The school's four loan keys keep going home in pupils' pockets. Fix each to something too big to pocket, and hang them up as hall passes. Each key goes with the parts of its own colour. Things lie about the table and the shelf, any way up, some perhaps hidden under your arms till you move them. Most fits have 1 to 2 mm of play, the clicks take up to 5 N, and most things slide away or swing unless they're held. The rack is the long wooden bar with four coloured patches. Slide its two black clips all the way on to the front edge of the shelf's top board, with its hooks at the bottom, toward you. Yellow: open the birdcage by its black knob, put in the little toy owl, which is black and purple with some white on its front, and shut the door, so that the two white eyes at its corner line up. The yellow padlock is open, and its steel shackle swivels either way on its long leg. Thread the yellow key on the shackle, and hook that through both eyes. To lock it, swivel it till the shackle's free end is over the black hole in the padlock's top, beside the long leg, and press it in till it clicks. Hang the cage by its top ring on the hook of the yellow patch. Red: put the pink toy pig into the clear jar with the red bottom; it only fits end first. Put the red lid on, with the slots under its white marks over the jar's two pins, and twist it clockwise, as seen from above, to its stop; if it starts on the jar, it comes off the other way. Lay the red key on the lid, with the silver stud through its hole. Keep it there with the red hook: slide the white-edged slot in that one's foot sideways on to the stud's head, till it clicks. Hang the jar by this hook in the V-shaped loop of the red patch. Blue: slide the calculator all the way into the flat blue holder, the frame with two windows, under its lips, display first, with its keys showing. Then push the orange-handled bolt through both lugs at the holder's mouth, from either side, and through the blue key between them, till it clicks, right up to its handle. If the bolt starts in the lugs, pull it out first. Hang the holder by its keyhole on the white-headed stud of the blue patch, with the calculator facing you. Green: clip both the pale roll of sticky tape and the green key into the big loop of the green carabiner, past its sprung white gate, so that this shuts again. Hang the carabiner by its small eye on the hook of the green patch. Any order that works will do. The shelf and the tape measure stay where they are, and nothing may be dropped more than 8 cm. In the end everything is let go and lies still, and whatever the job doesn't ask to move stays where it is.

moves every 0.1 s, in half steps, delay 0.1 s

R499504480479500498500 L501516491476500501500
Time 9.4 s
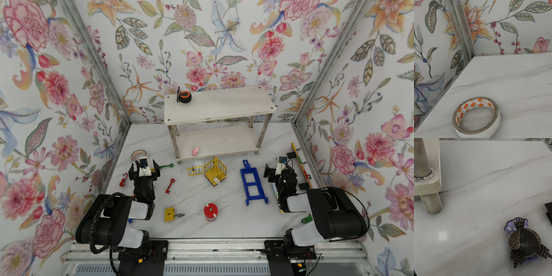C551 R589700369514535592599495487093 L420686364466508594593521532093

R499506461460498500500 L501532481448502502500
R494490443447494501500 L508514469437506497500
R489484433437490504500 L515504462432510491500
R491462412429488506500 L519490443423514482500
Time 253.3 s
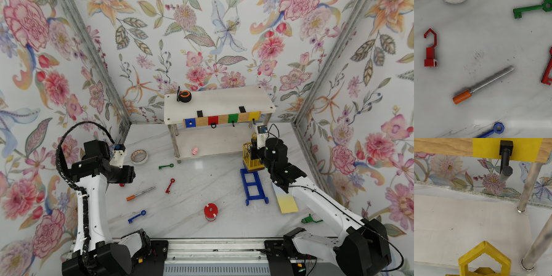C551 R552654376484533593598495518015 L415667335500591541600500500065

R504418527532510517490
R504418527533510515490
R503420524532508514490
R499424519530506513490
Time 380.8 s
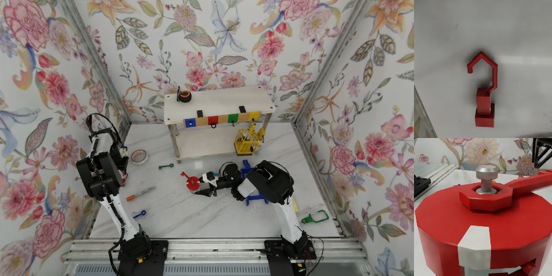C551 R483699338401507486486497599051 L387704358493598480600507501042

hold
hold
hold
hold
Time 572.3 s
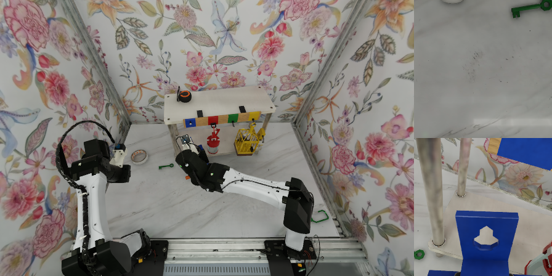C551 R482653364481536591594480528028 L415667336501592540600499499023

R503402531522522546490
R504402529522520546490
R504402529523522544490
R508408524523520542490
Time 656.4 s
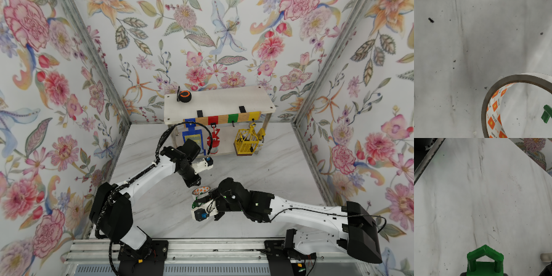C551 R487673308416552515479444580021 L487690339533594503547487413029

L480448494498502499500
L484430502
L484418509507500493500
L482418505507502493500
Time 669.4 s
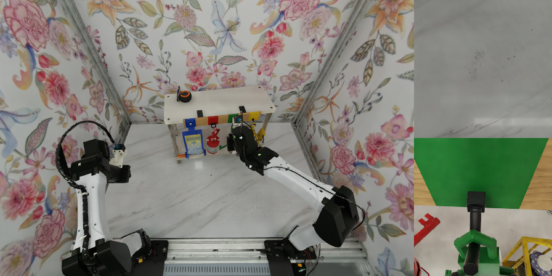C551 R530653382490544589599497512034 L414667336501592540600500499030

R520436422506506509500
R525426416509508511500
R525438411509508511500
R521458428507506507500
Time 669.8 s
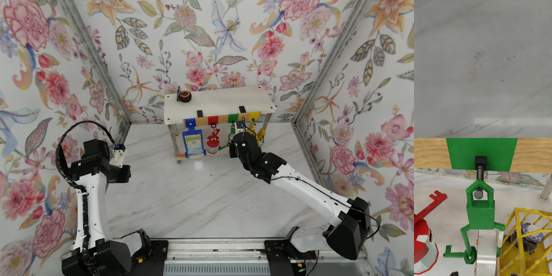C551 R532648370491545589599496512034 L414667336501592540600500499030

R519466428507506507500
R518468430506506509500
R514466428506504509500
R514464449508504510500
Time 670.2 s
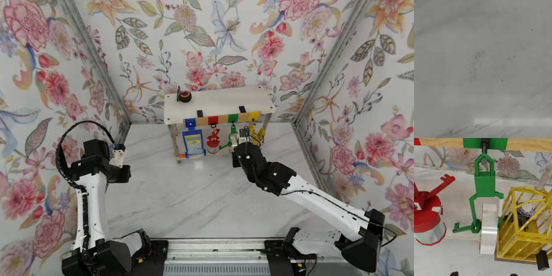C551 R532646358490544589599496513034 L414667336501592540600500499030

R518466459508506510500
R514474464506504509500
R510474463506502509500
R509472465505502511500
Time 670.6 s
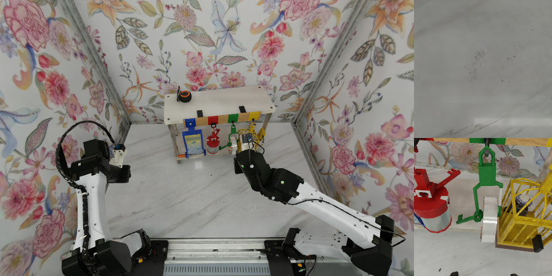C551 R533644352489543590599496514034 L414667336501592540600500499030

R512470472505504511500
R509472475505504511500
R509472479505504511500
R509468479507504512500
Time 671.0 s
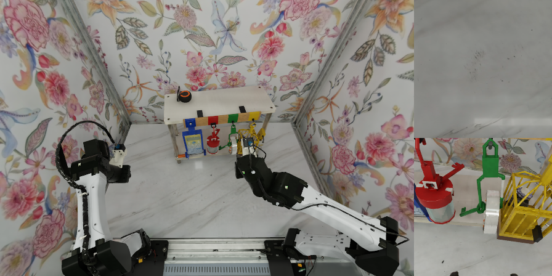C551 R533644347488544589599496515034 L414667336501592540600500499030

R509466479508504513500
R509466482508504513500
R509468489507504512500
R509472494507504512500
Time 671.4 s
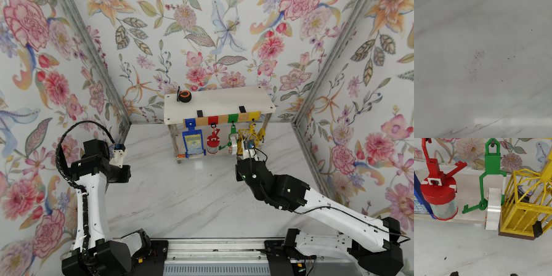C551 R533643345488543589599496515034 L414667336501592540600500499030

R507474497505504511500
R507472497507504512500
R507472497507504512500
R505474496506502509500
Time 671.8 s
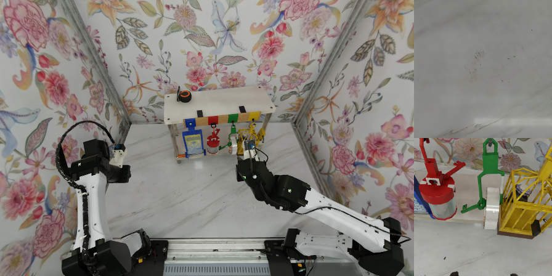C551 R534643344488543590599497514034 L414667336501592540600500499030

R501478498504502508500
R499484502504500505500
R496488502
R496492502
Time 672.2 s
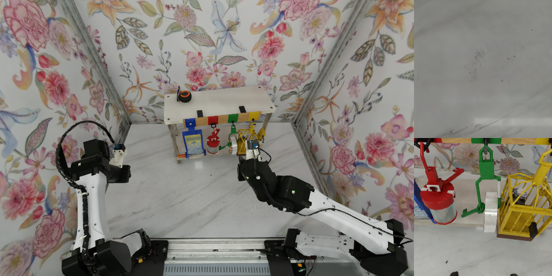C551 R535640344488541590599499513034 L414667336501592540600500499030

R496492502
R497494501
R497496501
hold
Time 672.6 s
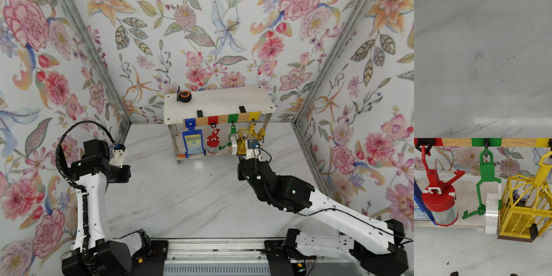C551 R535640344488540591599500513034 L414667336501592540600500499030

hold
hold
hold
hold
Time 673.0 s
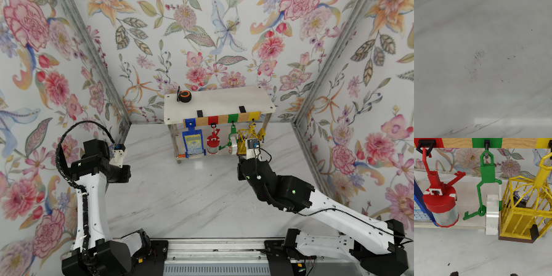C551 R534639344487540591599501513034 L414667336501592540600500499030

hold
hold
hold
hold
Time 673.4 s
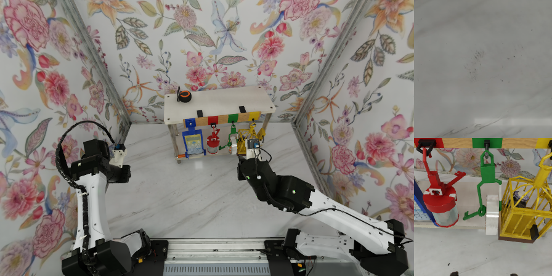C551 R534639344487540591599501513034 L414667336501592540600500499030

hold
hold
hold
hold
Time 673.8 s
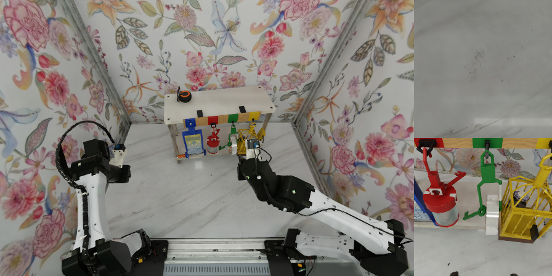C551 R534639344487540591599500514034 L414667336501592540600500499030

hold
hold
hold
hold
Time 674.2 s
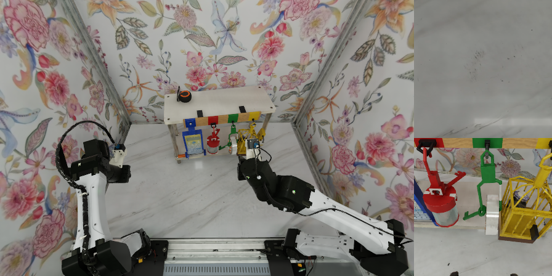C551 R534639344487540591599500514034 L414667336501592540600500499030

done
